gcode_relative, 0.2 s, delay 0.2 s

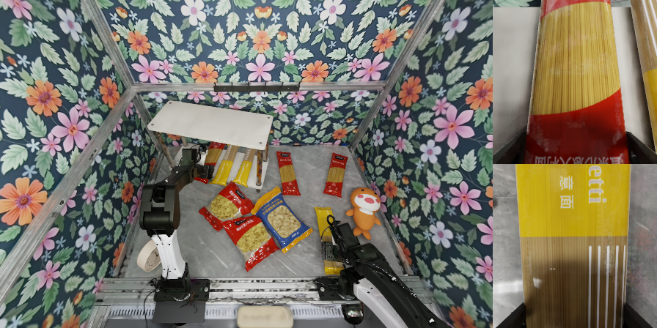R 135 -290 16, 32 -4 -95, -10 -100 0, 73. L 524 276 81, 65 -18 -73, -27 -96 0, 87. Camera -108 60 897, 63 0 -78, 0 -100 -1

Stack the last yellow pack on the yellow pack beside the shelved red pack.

T1 G91 G1 X2.2 Y8.8 Z47.1 A0.4 B0.5 C3.8 S32.4
T2 G91 G1 X-35.6 Y9.4 Z20.6 A0.2 B0.4 C-0.1 S88.7
